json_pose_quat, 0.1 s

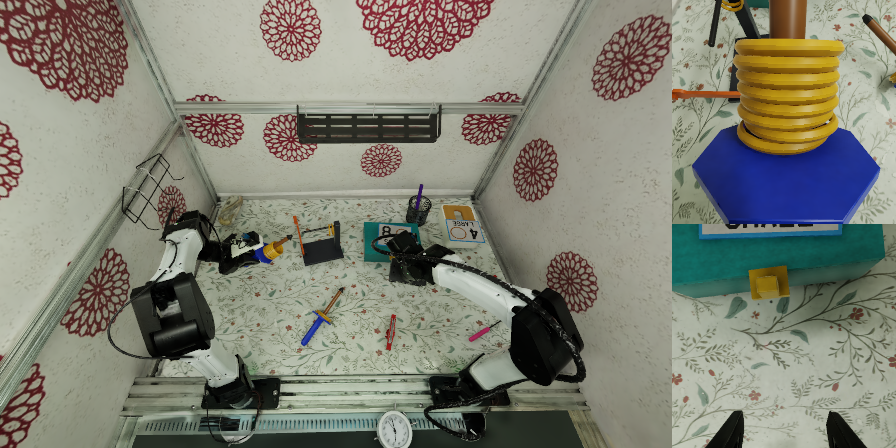R 303 -159 118, 42 -3 -91, -17 -98 -4, 50. L 330 295 174, 28 -65 -71, -96 -22 -17, 19. Camera -127 54 885, 64 -1 -77, -1 -100 0
{"right": {"position": [0.303, -0.159, 0.118], "rotation": [0.003, -0.973, 0.088, -0.216], "gripper": 0.050}, "left": {"position": [0.330, 0.295, 0.174], "rotation": [0.169, 0.703, -0.601, 0.341], "gripper": 0.019}}

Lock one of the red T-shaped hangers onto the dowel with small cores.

{"right": {"position": [0.258, -0.153, 0.113], "rotation": [0.000, -0.982, 0.117, -0.148], "gripper": 0.056}, "left": {"position": [0.330, 0.295, 0.175], "rotation": [0.170, 0.703, -0.601, 0.341], "gripper": 0.000}}
